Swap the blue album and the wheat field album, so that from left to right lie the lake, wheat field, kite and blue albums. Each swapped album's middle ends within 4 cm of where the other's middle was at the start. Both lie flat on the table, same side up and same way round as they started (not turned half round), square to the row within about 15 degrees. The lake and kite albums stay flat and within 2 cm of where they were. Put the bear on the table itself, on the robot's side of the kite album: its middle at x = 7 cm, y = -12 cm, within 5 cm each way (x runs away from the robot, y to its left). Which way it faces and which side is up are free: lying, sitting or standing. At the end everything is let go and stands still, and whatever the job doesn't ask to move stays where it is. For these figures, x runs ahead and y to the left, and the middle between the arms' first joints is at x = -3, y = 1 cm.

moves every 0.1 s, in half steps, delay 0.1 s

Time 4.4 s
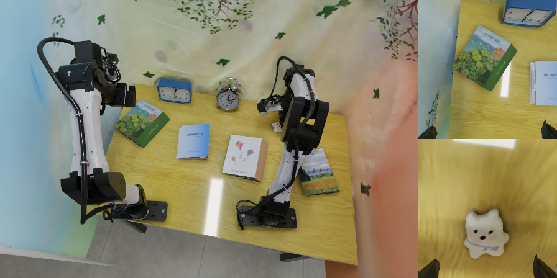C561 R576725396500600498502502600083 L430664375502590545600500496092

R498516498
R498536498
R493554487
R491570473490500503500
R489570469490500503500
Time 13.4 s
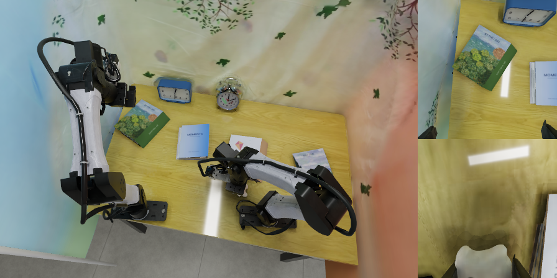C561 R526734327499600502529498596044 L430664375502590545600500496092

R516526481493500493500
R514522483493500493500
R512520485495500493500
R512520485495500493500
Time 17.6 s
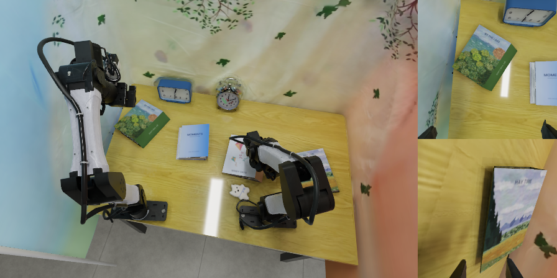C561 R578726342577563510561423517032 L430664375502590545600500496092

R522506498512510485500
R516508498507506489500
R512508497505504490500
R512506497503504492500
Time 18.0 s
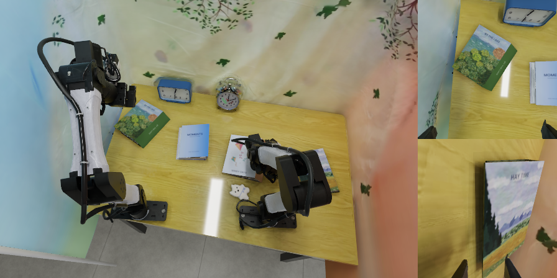C561 R581729341580559509558419510031 L430664375502590545600500496092

R512508497503504492500
R510508499503504492500
R510504497503504492500
R510498499503504494500
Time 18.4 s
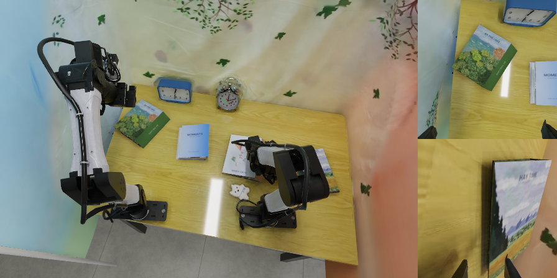C561 R581731341581558509558419510031 L430664375502590545600500496092

R510494501503502494500
R510492501503502494500
R508492499503502494500
R508492499501502494500
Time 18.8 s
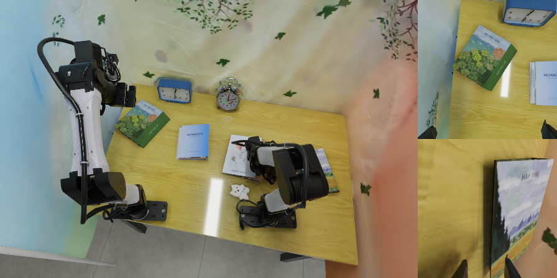C561 R581732341581558509557419509031 L430664375502590545600500496092

R508492499503502494500
R508492499503502494500
R506494501
R504496500
hold
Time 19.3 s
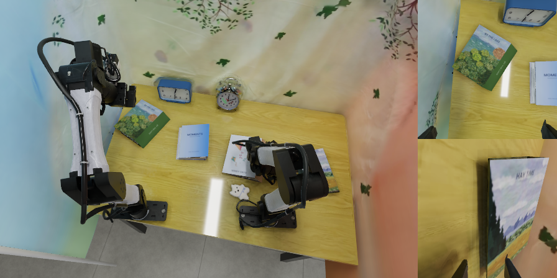C561 R582731341582556509556417508031 L430664375502590545600500496092

hold
hold
hold
R508512497500498500500
R517524494
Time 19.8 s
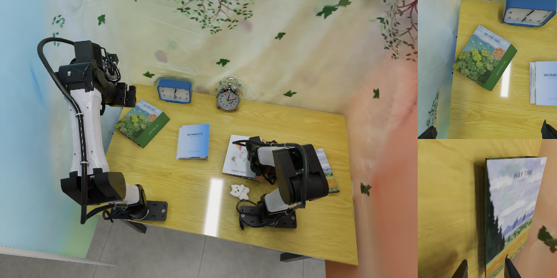C561 R583731341582556509555417507031 L430664375502590545600500496092

R527520493494496499500
R531510495490494499500
R532500499488492499500
R532496503488490499500
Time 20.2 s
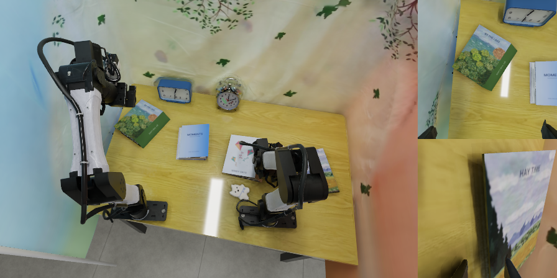C561 R587734341582556509556417502031 L430664375502590545600500496092

R528498503486490499500
R524500502486490501500
R516500504488490503490
R508498505490490503490
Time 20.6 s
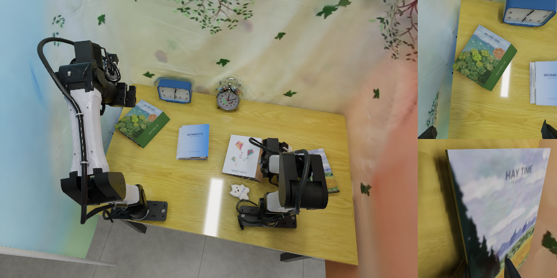C561 R593734341583555508555416504026 L430664375502590544600500496092

R499486506492490503483
R497472508496492502487
R505450509500494502490
R508436517501496506492
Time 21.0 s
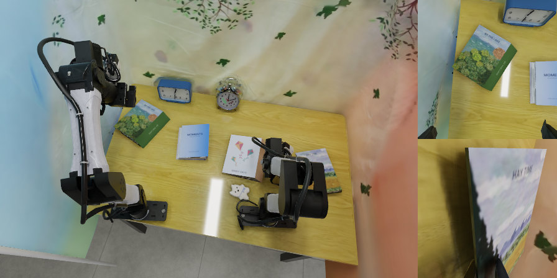C561 R594730340584553508553415507013 L430664375502590544600500496092

R506420519501494508488
R500410522501494510490
R494414523503492510493
R495414526505492507494
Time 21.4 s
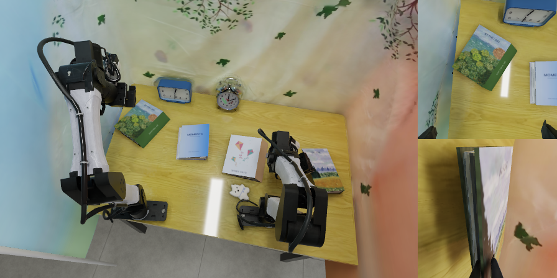C561 R595719338583556506555417511007 L430664375502590544600500496092

R499430528512496501494
R504450524512498497494
R502468518508498497494
R503472514506498497494
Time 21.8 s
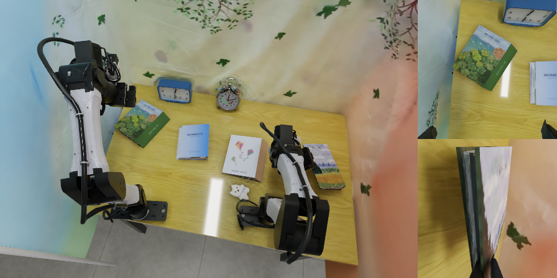C561 R595713340581558508557419511007 L430664375502590544600500496092

R503472514506498497494
R503472514506498497494
R503474514506498497494
R503482508
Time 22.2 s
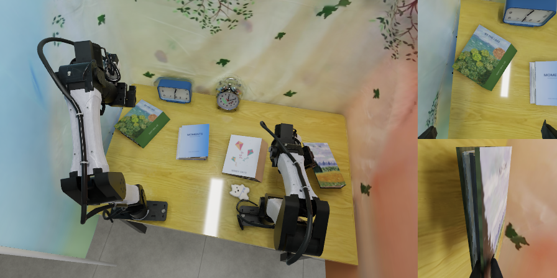C561 R595710341581558509557418509006 L430664375502590544600500496092

R502490504
R502494502
R502496500
hold
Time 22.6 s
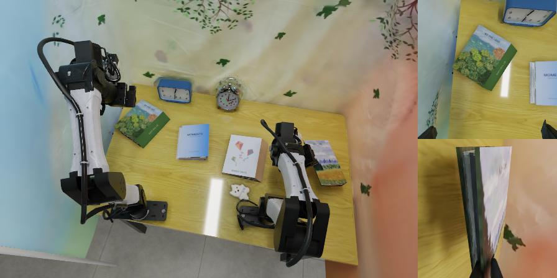C561 R595709342581557510557418509006 L430664375502590544600500496092

hold
hold
R494500523498496500494
R483504549498492502494
R475508572496488504494
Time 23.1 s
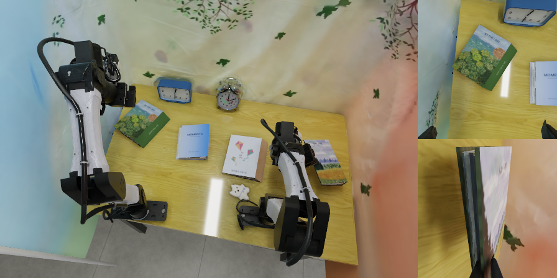C561 R594709344581557511556418511006 L430664375502590544600500496092

R470512583497486506494
R472510578499488506494
R470512579501488508494
R468516581499486510494
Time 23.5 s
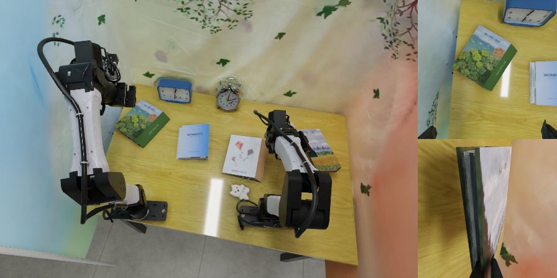C561 R591709356580558514556419517006 L430664375502590544600500496092

R466518579499486512494
R464520579497484512494
R464520583495482512494
R464520581495482512494
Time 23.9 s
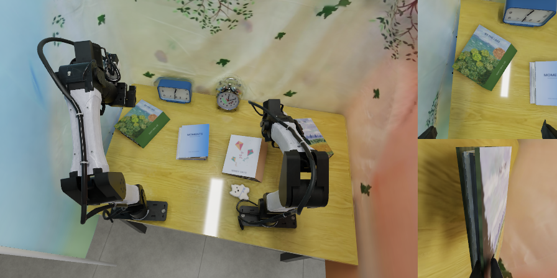C561 R587710368577560519557420521006 L430664375502590544600500496092

R465522573495484510494
R468524563495486510494
R471524553495486510494
R473522546495488510494
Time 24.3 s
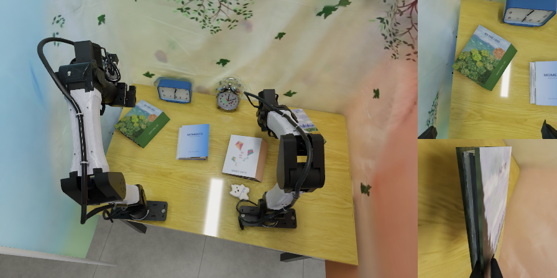C561 R584711379574563523557422526006 L430664375502590544600500496092

R476520536495490508494
R479526526495492506494
R482534516495492506494
R485536513497494506494
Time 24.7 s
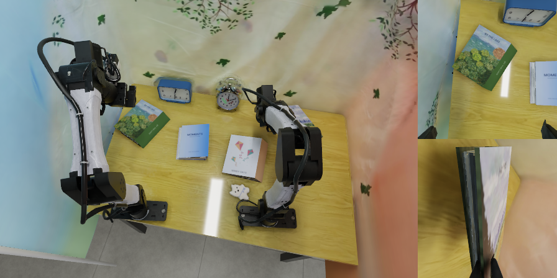C561 R582712384573564525557423529006 L430664375502590544600500496092

R485538509495494506494
R486542503493494505494
R486546501493494505494
R484544496493496505494
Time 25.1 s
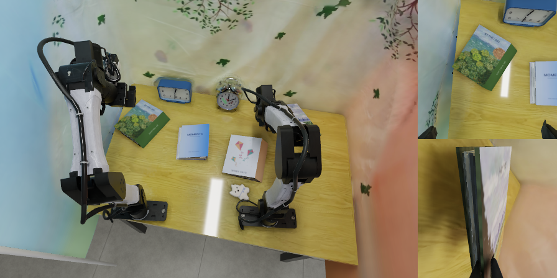C561 R582713387573563527557423527006 L430664375502590544600500496092

R485542490489496505494
R487540487489496505494
R487538487491496505494
R487536487491496505494
